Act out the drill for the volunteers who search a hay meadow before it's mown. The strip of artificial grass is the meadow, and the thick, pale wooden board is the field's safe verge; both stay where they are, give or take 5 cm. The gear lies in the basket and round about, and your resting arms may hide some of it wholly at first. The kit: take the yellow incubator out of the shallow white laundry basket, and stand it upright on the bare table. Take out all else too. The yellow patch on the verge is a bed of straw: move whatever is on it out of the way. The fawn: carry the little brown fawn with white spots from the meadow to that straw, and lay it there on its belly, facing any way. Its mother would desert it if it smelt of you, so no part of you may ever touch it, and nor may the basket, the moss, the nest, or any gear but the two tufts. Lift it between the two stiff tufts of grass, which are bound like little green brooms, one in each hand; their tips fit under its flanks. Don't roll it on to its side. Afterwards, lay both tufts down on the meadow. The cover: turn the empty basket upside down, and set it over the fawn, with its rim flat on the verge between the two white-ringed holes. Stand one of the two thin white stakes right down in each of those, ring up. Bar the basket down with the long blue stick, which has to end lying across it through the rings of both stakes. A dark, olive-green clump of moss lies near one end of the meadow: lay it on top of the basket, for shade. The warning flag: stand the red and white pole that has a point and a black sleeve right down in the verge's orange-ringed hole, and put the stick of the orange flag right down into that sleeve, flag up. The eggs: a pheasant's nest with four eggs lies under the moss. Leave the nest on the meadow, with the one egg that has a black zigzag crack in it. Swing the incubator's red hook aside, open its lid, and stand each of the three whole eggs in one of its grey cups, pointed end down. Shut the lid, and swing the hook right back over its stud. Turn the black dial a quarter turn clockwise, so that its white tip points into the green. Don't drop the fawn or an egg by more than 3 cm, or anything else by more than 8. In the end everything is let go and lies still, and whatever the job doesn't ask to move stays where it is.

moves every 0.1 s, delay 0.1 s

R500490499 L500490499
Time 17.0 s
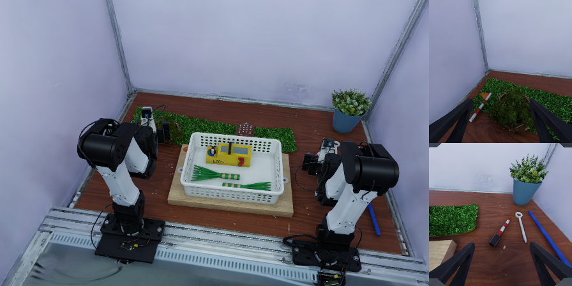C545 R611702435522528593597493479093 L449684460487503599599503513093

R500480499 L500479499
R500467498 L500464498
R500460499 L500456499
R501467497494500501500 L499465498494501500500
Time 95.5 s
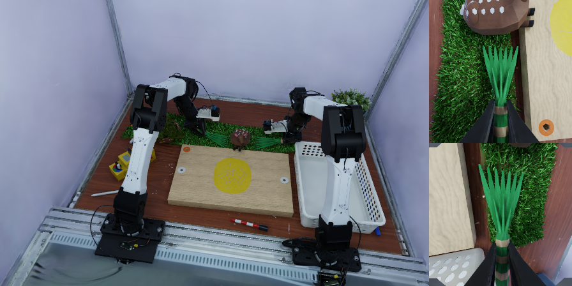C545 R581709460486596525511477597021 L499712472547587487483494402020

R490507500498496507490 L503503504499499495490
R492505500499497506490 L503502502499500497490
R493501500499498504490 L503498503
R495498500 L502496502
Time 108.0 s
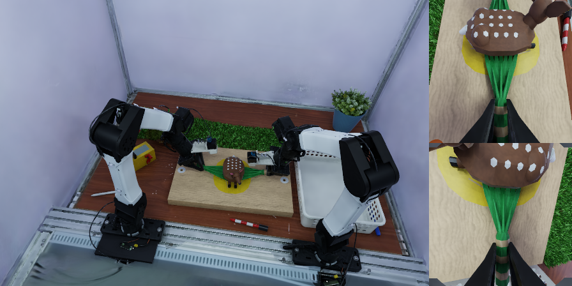C545 R559708419474594522504478598021 L500710424556582490490494401019

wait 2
R502500500 L498501500
R502500500 L497500500
R504500499 L495500500
R506500499 L493501500
R509500498 L491500500
R511500498 L489500500
R512500498 L486500500
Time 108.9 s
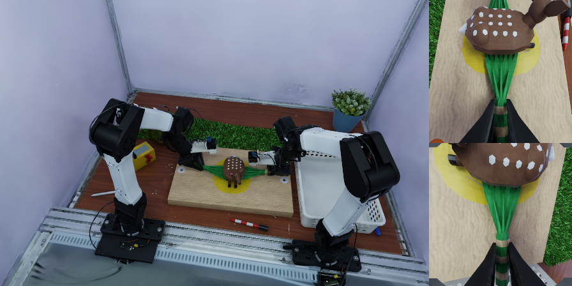C545 R561708419474594523506478597021 L499710425556582490490495401019

R512500497 L485500499
R514500496 L484500498
R515500496499497500490 L482500498
R515499495499497499490 L482499497499501501490
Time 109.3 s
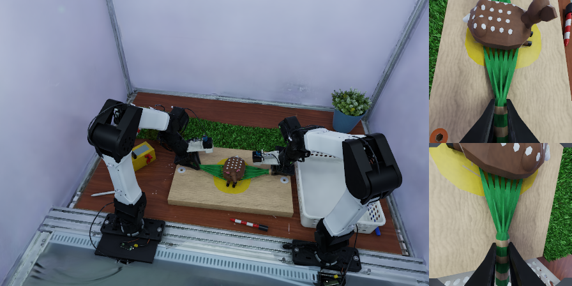C545 R565708419475594524507477597021 L495710425556582491491495400019

R513498493498496498490 L482498497499501503490
R510493492497496494490 L486493496500501506490
R508489492497496491490 L488489496500502510490
R507478494497497489490 L489480497500501512490
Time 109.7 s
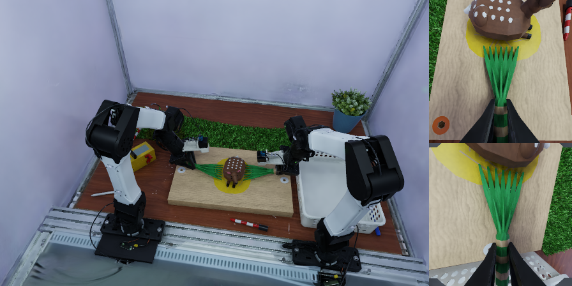C545 R568707419478594524506477597021 L491709425553584492492495400019

R507470495497498489490 L490472500500501512490
R510462495498498492490 L488463500500501508490
R514459493498498495490 L485458499499500504490
R515466491497498498490 L484464496
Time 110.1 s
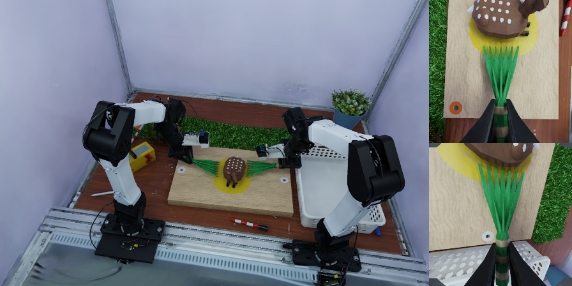C545 R570697420485596525503475597021 L489700426545589493492497400019

R515473489496498500490 L485471495497501499490
R510486490495498500490 L490483494497502499490
R504492490496497500490 L495489495498502499490
R499495493497496501490 L499491497
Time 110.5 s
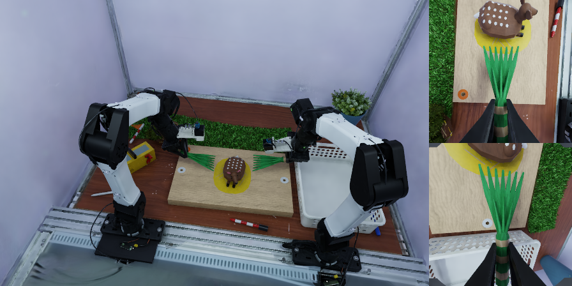C545 R574692419487596524504477597021 L485695425544590491493494400019

R498495495498497501490 L501491499
R498494497499497502490 L501491501501502498490
R498494497499497502490 L501491502501502497490
R498494498 L501492502501501497490
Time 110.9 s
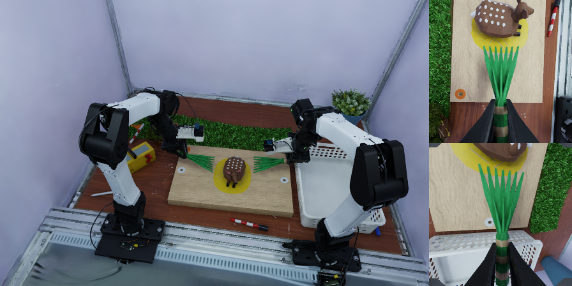C545 R574691418486597522502478598021 L484694425543590491492494401019

R498496499 L501495501
R499498499 L502497499
L503498499
L502499500
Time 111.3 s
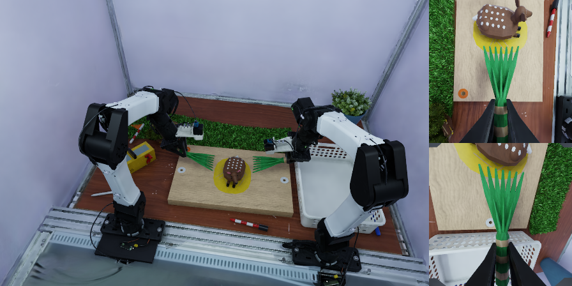C545 R574690417485596521501479598021 L484693425545589491491494401019

hold
hold
hold
hold
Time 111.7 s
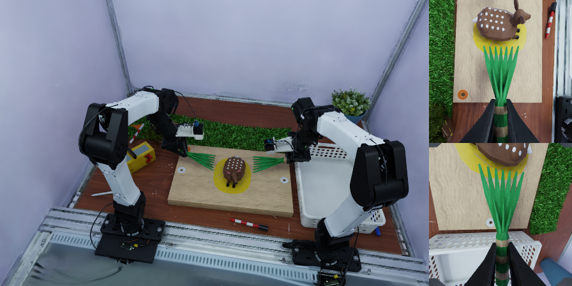C545 R574690417484596521501479598021 L485693425546589491491494401019

L496495512501498499490
L492490523501496498490
L490485545501493495490
L490487559500491493490
L503501566498489491490
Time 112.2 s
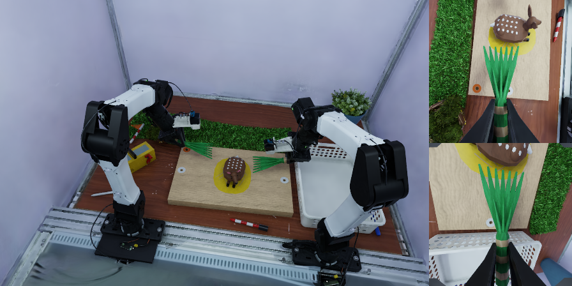C545 R574690417484596521501479598021 L482686438550586499499499400019

L516512566498488489490
L530524564498487487490
L539529566499485485490
L548535561501485486490
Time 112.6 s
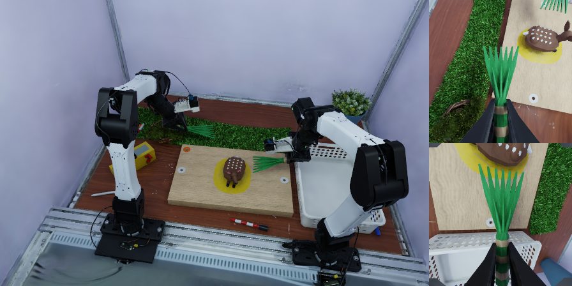C545 R574690417484596521501479598021 L486691458559581504511497401019

L556539556502485486490
L559544544502487487490
L559549536501488488490
L541548524500490491490
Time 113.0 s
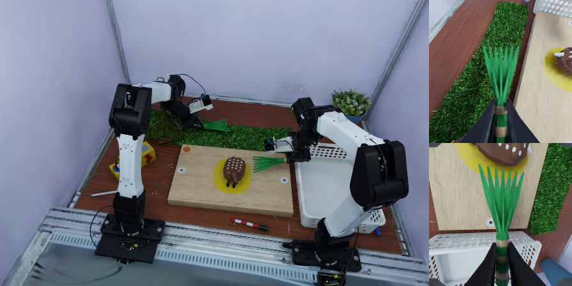C545 R574690417484596521501479598021 L502703471567574512522496402019

L525544517500492494490
L511533511501494496490
L506525509502496497490
L504522506501497498490
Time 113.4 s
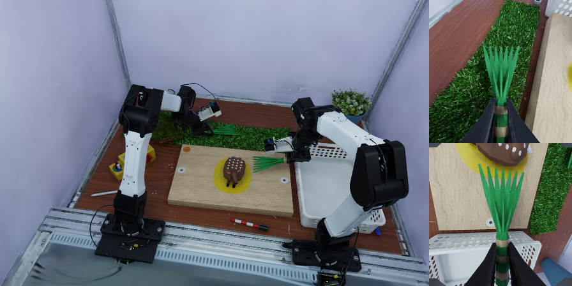C545 R574690417484596521501479598021 L508712474569571515526495404019

L503524503
L502523501
L502521499
L501518498
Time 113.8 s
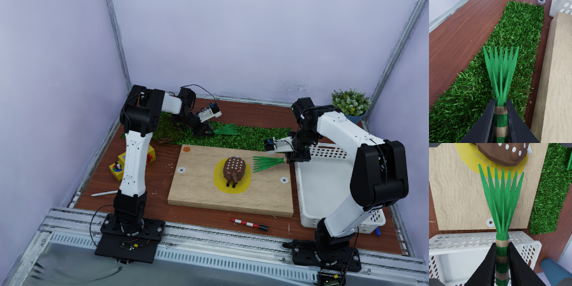C545 R574690417484596521501479598021 L509714475570570517527497404019

L501517498
L501517497
L501517498
L501515498
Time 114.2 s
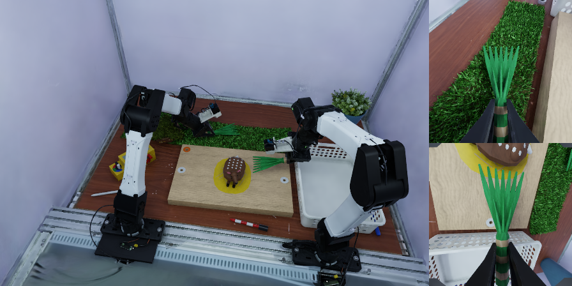C545 R574690417484596521501479598021 L509716475570570517527496404019

L500510499
L500503500
hold
hold
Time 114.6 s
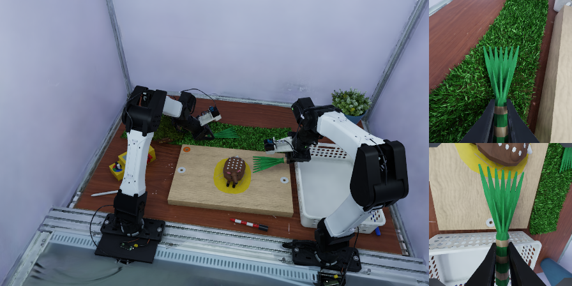C545 R574690417484596521501479598021 L509718475570570517528495404019

hold
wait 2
R506500511
R512499521499499502490
R519499543499498505490
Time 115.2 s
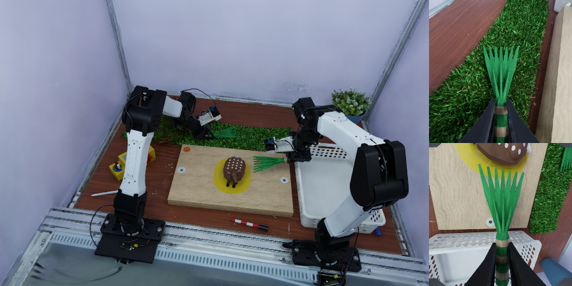C545 R576690419485596522503478598021 L509718475570570517528495404019

R521502558498495507490
R513508568497492510490
R504512571498490512490
R495518570498489514490
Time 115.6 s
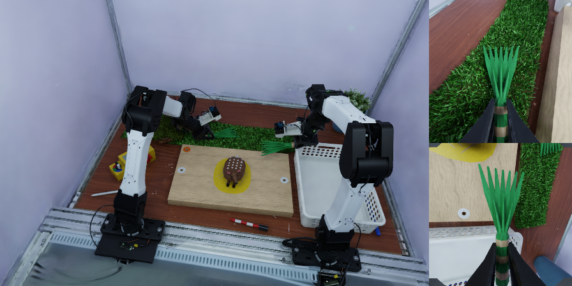C545 R584690442479595522504478598021 L509718475570570517528495404019

R491523567498490515490
R486532562498490516490
R481538558498491516490
R470543545499492515490
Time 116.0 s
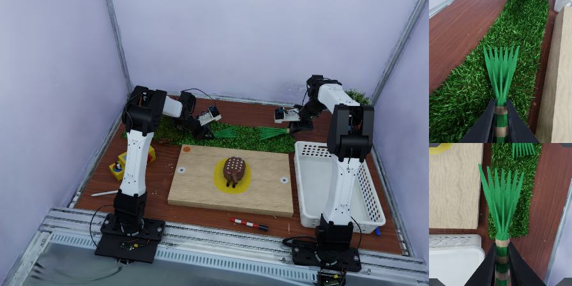C545 R584698465466592521499477597021 L509718475570570517528495404019

R461545536499493515490
R467540519499495511490
R473534513500496509490
R482526506500498506490
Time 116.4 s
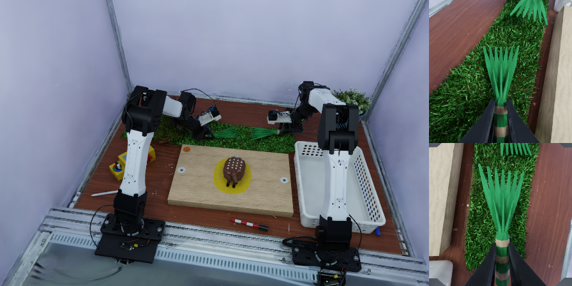C545 R577710474457588519496477597021 L509718475570570516528494404019

R488524503499499505490
R490526499497500504490
R491526498496500504490
R492524497496500504490
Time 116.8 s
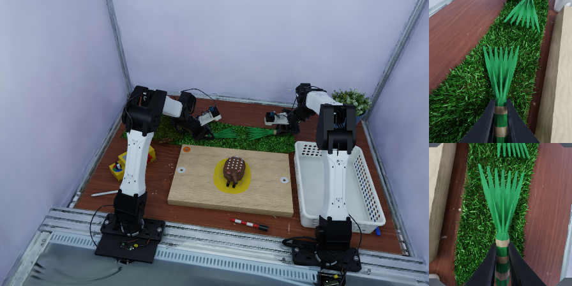C545 R576712475456587522496474596021 L509718475570570516528494404019

R492522496495500504490
R492519495495500504490
R491518495495500504490
R492518495495500503490
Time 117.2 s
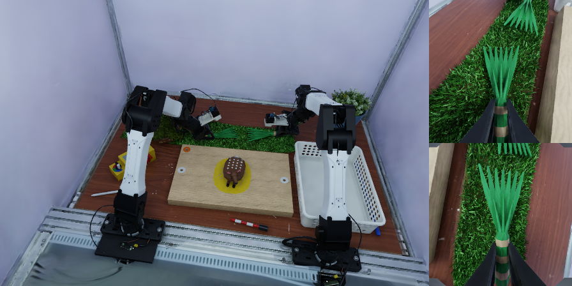C545 R576713475456587522496474596021 L509718475570570516528494404019

R492518494495500503490
R494516495495500503490
R495511496496499502490
R496504498
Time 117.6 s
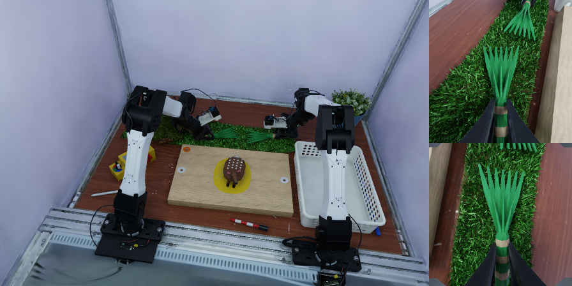C545 R575718474454587519497477597021 L509718475570570516528494404019

R497498500
R498498500
hold
hold
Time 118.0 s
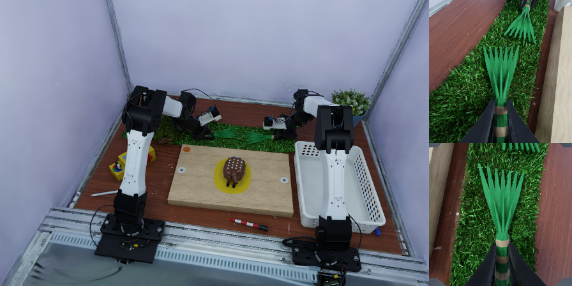C545 R574718474453587518496478597021 L509718475570570516528494404019

R501498501
R501498501
R501498501
hold
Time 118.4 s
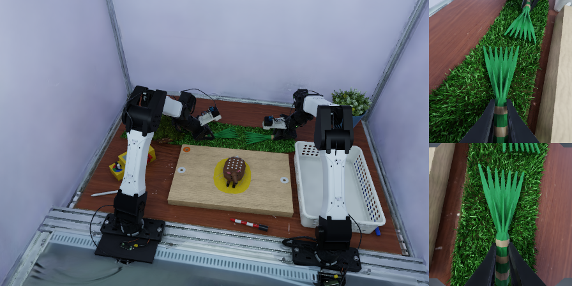C545 R574718474453587518496478598021 L509718475569570516528494404019

hold
R501499501501500500514 L501499500500500500515
R501499501501500500514 L500499500500500500515
R501499501501500500513 L500499500500500500514
hold
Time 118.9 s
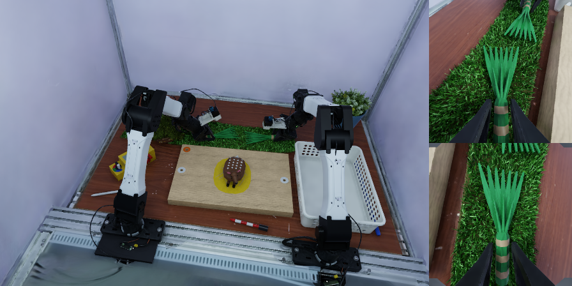C545 R574718474453587518496478598034 L509718475569570516528494404033

hold
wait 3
R503489497 L496489500
R506478494 L492479499
R509464487499503499510 L489464497502501500540
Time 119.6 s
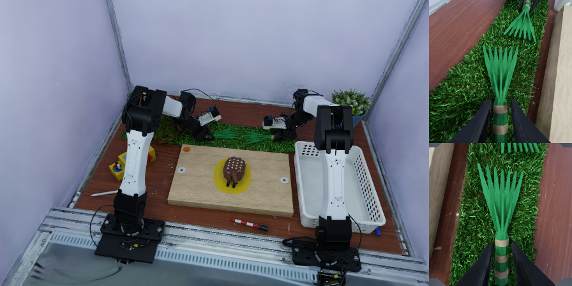C545 R574718474453587517496478598034 L508717474569571516528493404034

R512449482499505499510 L487453496503502500540
R513442470497517497506 L495443486509505500540
R514445457493528495500 L505438476514508499520
R513459446489539494500 L515437465518511500511
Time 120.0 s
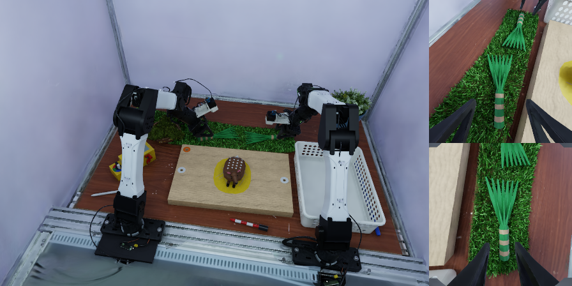C545 R576704466456588519506481598044 L505699472570568521527501404092

R513469448490545493500 L521441458519512501500
R511479450491549494500 L525449455521513502500
R511483452493551494500 L524456454523512503500
R513484455496553495500 L525463451527511504500
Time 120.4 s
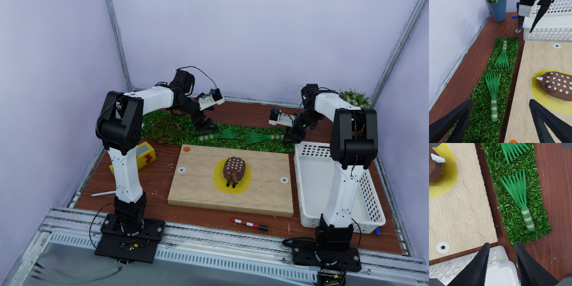C545 R578697446470593523544492590044 L513678456574562526514523404092

R515483456499555495500 L528465451531511505500
R516484456502555496500 L531469451536511505500
R516485456503555496500 L533472453539510505500
R517489456505555497500 L533477453541508506500
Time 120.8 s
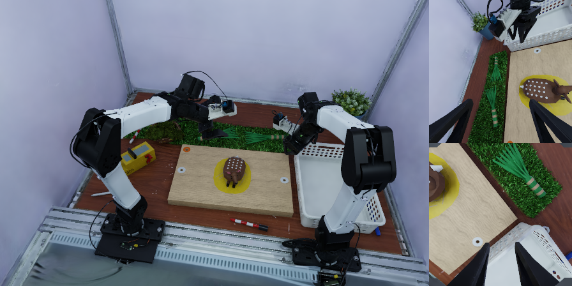C545 R579693429487594531579491560044 L523667434577556532497552415092

R517492456506555498500 L534478454542506507500
R518498455507553499500 L533479456543504507500
R519501457508551499500 L533480458544502507500
R519502468508542498500 L532489459545499508500
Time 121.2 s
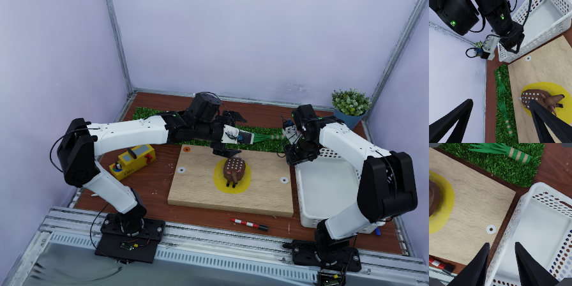C545 R580692414502593537597490520044 L535661412579547539480580444092

R518501477508534498500 L532496458545498509500
R516499490506524497500 L530511462543496509500
R514497496505516497500 L529524466541494509500
R512496500504511497500 L525533472537492508500
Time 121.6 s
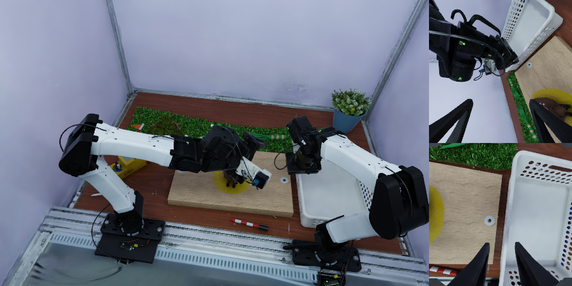C545 R582693408510592538599490496044 L546665392578538549466592482092

R510496501504507497500 L523531475533492505500
R509496501504505497500 L517518485525493500500
R508496501504504496500 L513507492518493497500
R507497501503503497500 L507496500511494495500
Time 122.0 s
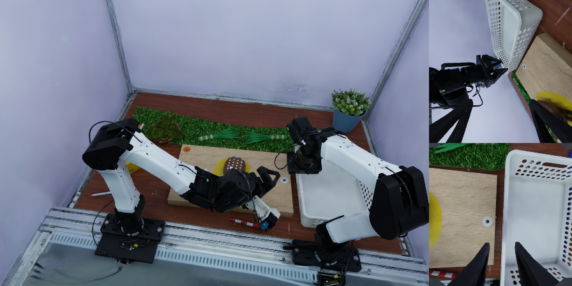C545 R583693408513591539599489492044 L552677382575531558457590508092

R505498501502502498500 L505493504507494495500
R503500500 L503496504504496496500
L503499502503497497500
L503502501502497498500
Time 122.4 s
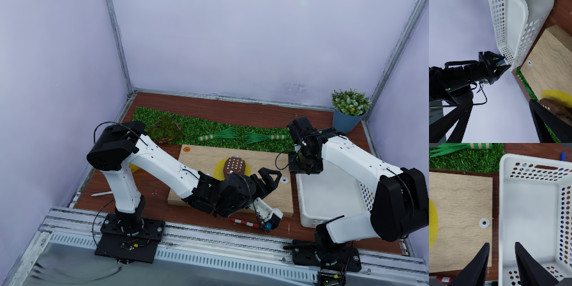C545 R584692408516590541599487490044 L552675383574526562459591511092

L503504500501498499500
L502504500
L501502500
hold
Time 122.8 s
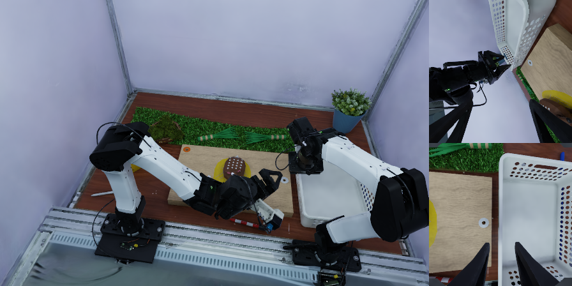C545 R585692408516590541599487490044 L553676383573524563460591512092

hold
hold
hold
R500509503
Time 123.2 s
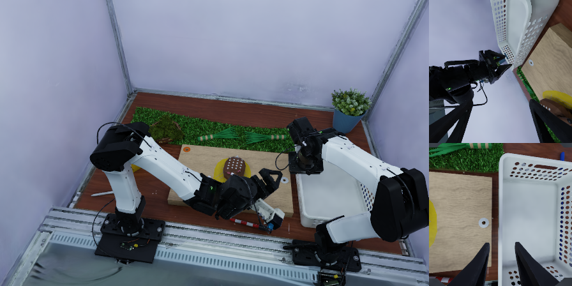C545 R585692408516590541599487490044 L553675383573524564461591511092

R501518505
R502525506
R502525509
R501522510
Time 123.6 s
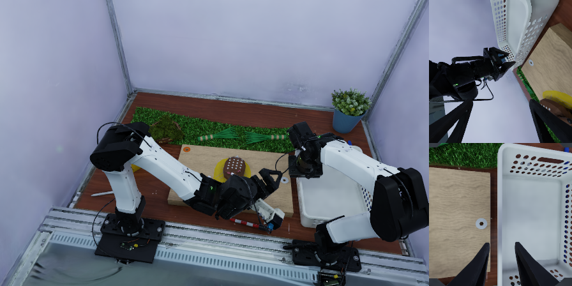C545 R586699408517590540598487489044 L553675383573524564461591511092

R499517510
R498514509
R498512509
R499512507
